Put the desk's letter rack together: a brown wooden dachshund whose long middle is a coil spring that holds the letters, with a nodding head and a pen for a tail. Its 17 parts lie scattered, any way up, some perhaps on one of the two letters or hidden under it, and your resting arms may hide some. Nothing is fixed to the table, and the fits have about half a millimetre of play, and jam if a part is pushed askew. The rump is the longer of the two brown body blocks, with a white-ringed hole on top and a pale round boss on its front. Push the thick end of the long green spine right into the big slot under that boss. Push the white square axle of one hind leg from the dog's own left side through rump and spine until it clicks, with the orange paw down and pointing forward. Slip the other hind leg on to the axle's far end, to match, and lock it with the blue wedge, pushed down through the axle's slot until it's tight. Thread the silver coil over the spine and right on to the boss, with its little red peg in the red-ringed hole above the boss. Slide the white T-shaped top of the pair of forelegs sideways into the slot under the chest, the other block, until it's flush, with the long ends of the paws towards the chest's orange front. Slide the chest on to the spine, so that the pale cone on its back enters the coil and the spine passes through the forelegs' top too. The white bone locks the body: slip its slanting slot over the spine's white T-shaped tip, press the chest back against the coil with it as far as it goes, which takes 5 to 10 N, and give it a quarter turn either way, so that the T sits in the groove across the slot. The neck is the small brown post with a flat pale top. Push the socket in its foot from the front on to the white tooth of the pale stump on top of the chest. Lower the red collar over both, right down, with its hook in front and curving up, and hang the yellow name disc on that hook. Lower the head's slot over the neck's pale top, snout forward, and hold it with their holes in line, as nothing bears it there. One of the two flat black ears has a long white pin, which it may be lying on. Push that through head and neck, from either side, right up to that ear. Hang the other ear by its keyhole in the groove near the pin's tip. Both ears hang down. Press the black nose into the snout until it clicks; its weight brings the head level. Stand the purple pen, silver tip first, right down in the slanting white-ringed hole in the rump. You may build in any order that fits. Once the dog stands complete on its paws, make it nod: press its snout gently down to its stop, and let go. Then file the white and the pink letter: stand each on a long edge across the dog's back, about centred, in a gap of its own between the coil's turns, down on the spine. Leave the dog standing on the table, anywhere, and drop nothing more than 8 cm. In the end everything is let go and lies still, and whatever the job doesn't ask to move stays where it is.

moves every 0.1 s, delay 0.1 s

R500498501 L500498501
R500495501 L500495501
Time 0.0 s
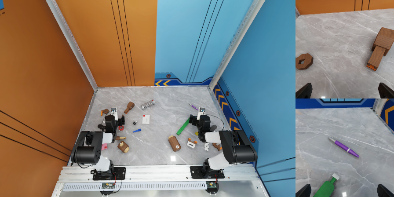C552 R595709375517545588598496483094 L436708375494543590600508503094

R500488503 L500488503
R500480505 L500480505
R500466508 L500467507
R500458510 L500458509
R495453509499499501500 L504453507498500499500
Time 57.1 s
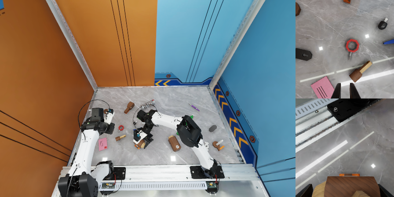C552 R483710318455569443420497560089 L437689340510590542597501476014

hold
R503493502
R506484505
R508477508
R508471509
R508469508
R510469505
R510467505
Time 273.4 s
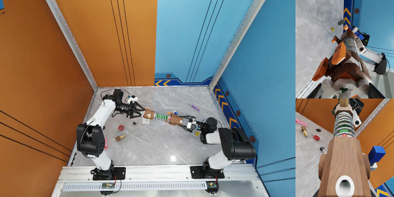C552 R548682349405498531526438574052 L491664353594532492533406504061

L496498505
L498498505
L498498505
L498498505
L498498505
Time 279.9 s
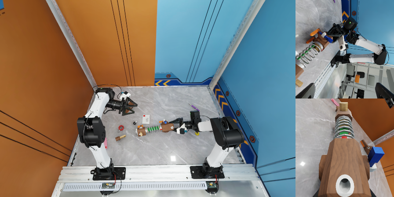C552 R538708350403524507488428569052 L479661358595531494531405496085

R495488482493491510490 L500499495496500500500
R496487484494492510490 L500499495496500500500
R496486486496492510490 L500499495496500500500
R497485489498493509490 L500499496496500500500
R498486491499494508490 L500498496496500500500
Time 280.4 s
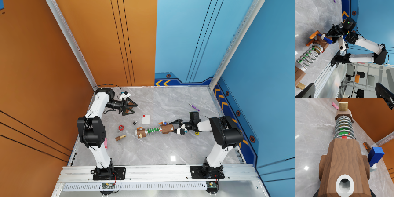C552 R537708348402521503488432573052 L479661358595531493531405496085

R498487493500495507490 L500498496496500500500
R499489496501496506490 L500498496496500500500
R499491498502497504490 L500498496496500500500
R500494500502499503490 L500498496496500500500
R500496501 L500498496496500500500
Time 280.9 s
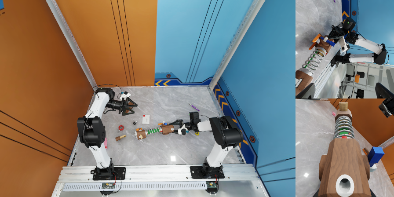C552 R537706346401516499488433573052 L479661358595531493531405496085

R500497501 L500498496496500500500
L500498496496500500500
L500498496496500500500
R501500498 L500498496496500500500
R501501498 L500498496496500500500
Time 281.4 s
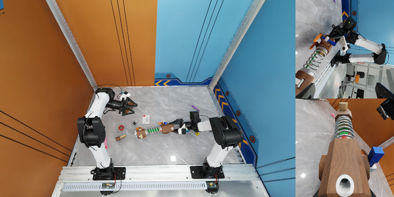C552 R537704346401515499489431571052 L479661358595531493531405496085

R501501498 L500498496496500500500
R500501498 L500498496496500500500
L500498495496500500500
L500499495496500500500
L500499495496500500500
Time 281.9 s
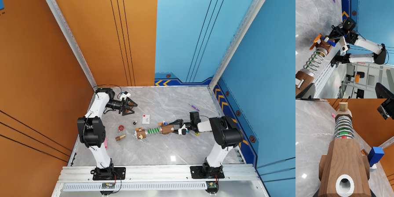C552 R537705346401515499489432572052 L479661358595531493531405496085

L500499495496500500500
R499501501497500499490 L500499495496500500500
R499502503494501498490 L500499495496500500500
R498504505489502496490 L500499495496500500500
R498504509485502494490 L500499495496500500500
R496506514481503492490 L500499495496500500500
R496510515477503490490 L500499495496500500500
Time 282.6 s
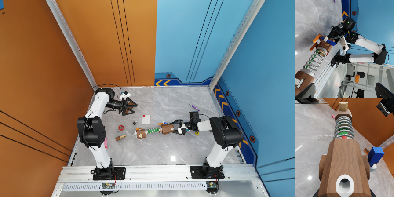C552 R536704347401515498489440579052 L479661358595531493531405496085

R496517514473504487490 L500499495496500500500
R497524513469504485490 L500499495496500500500
R498526512468504484490 L500499495496500500500
R499527511468503484490 L500499495496500500500
R500525508470502485490 L500499495496500500500
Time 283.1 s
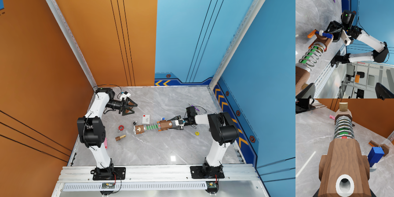C552 R534705353403521493486467593052 L479661358595531493531405496085

R500523505472501486490 L500499496496500500500
R500521501476500488490 L500499495496500500500
R501519499480500488490 L500499496496500500500
R501518496484500490490 L500499495496500500500
R501517495487499490490 L500499495496500500500
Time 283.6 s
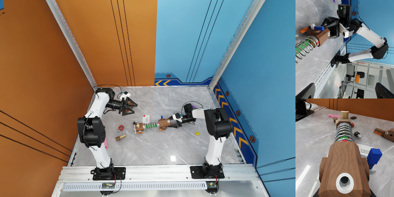C552 R534708356404525489485488598052 L479661358595531493531405496085

R501517495490499491490 L500499496496500500500
R501516495493499491490 L500499496496500500500
R502516495495499491490 L500499496496500500500
R502516495495499491490 L500499496496500500500
R502516495495499491490 L500499495496500500500
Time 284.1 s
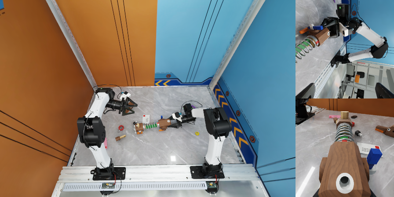C552 R534708356404525487486495599052 L479661358595531493531405496085

R502515495496499492490 L500499495496500500500
R502514496498499492490 L500499496496500500500
R502513497499499493490 L500499496496500500500
R502512498500499493490 L500499496496500500500
R502512498500499494490 L500499496496500500500
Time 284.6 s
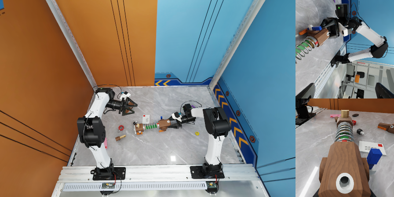C552 R534709356404526486485499599052 L479661358595531493531405496085

R502512498500500494490 L500499496496500500500
R502512498500500494490 L500499496496500500500
R502511497500500494490 L500499496496500500500
R502510498500500495490 L500499496496500500500
R501507498500500497490 L500499496496500500500
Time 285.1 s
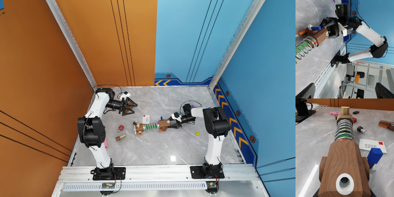C552 R534710356406529485484499599052 L479661358595531493531405496085

R501504498 L500499496496500500500
R501502498 L500499496496500500500
R501502498 L500499496496500500500
R501502498 L500499496496500500500
R501501498 L500499496496500500500
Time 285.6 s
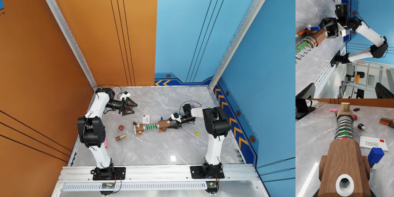C552 R534711355406531486484498599052 L479661358595531493531405496085

R501501498 L500499495496500500500
R501501498 L500498496496500500500
L500499495496500500500
L500499495496500500500
L500499496496500500500
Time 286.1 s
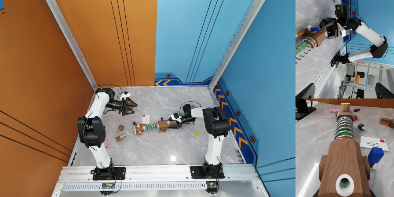C552 R534711355406530485484499599052 L479661358595531493531405496085

L500499496496500500500
R501501500499500499514 L500499496496500500500
R500501500499500499513 L500499496496500500500
R500501500499500499512 L500499496496500500500
R499496503 L500499496496500500500
R499494505502500503500 L500499495496500500500
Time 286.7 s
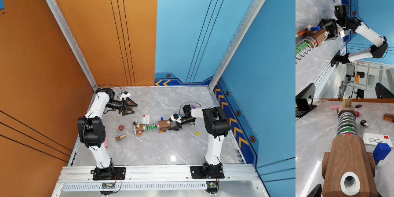C552 R535713354407533484484501599064 L479661358595531493531405496085

R499494505502500503500 L500499496496500500500
R500494506502501503500 L502501496500502502500
R502493506502501504500 L504503497505504503500
R508493507502501503500 L506508494511508508494
R511492507502501503500 L508511492517512512494
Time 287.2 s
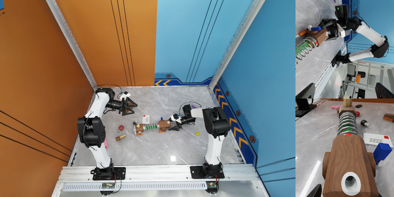C552 R535713354407533484483500599064 L479662358594533492532406494083

R518490508 L510514491523517515494
R522489506500501501500 L509514492528520517500
R524485497494502493500 L506514495532521518495
R525482487488503484500 L503516496533522519500
R524481478482506474500 L501519497535523519495
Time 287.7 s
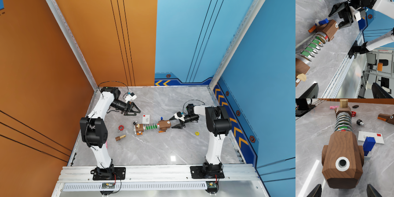C552 R541711356407535486485502599064 L483668353584551481543416468075

R524475475481509466500 L499519500537523518500
R526477475480516462500 L497520504538524518500
R529485474479523461500 L496524508539524517500
R531492476480530462500 L495529513540524517500
R532495481483535463500 L495532519542524516500
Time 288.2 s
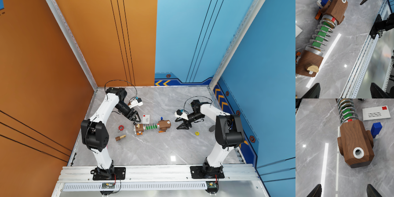C552 R551702348428568489508524597064 L482676342560575472544440433071

R534493487488540466500 L495532526544525516500
R536491492493543469500 L496530532545525515500
R538489496498547473500 L497528536544523513500
R538486499502549476500 L498525539542521511500
R539484502506551481500 L502523543539518508500
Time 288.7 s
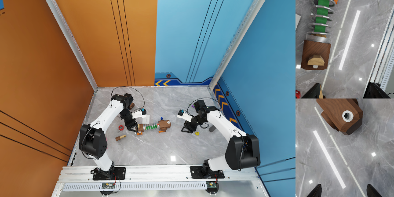C552 R562697341457590509559521578064 L477689336533592478527468409071

R539481505510551485500 L506522545537515506500
R536482507512547489500 L511520546532510502500
R532482508513542492500 L515517545527505498500
R524485510512533495500 L518509546525502495500
R519488511511525497500 L519504544523501494500
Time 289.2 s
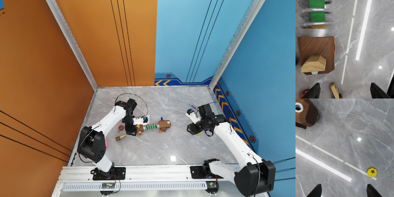C552 R573692339482593531591504541064 L475698337521597486516483403071

R512491512509517498500 L519501542521500493500
R508492512508511499500 L518498539520500493500
R505492511508507499500 L517498538519500493500
R503492511508505500500 L517497537518500493500
R503492511508503500500 L517497536518500493500
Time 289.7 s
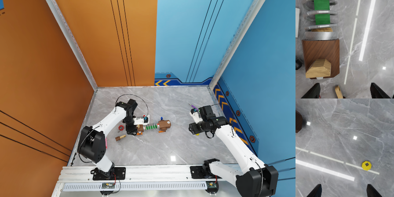C552 R575692339487593534595502530064 L476699339521597489515486402071

R502492511508503500500 L516497536518500493500
R502492510507502500500 L516497535517500494500
R501494507506502500500 L515496532516500494500
R501497504503501500500 L514495529514500494500
R501499502 L512495526512499494500
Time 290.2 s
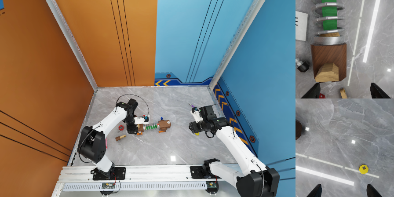C552 R575690342488591540596500527064 L477699342522597495514492401071

L510495522510499495500
L508496517508499496500
L506496513506499497500
L503497509504499498500
L502498505
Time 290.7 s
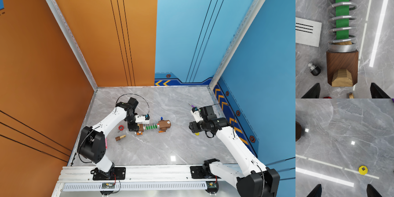C552 R575690342488590541596500527064 L479699346525597502514498401071

L501499502
hold
hold
hold
hold
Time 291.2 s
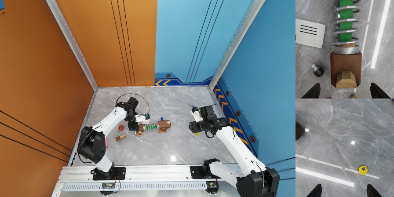C552 R575690342488591541596500527064 L480698347526596504515500401071

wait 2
L502506500
L505513501
L507520501
L508527500
L507530500
L507531502
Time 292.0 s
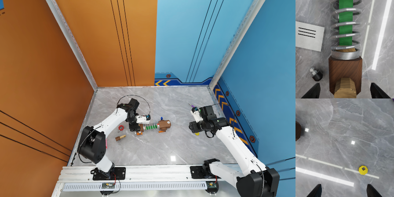C552 R575690342488591540596500527064 L481702347527596505515501401071

L506529503
L506526503
L504523502
L504521501
L502518500
